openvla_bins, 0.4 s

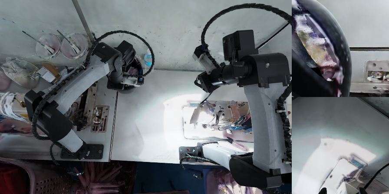R 206 -61 559, -23 2 97, 85 -48 21, 34. L -128 -57 697, -7 29 96, -8 95 -29, 6. Camera 782, 1 -38 -93

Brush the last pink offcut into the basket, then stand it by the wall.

128 128 128 128 128 128 92 128 120 142 126 128 128 0
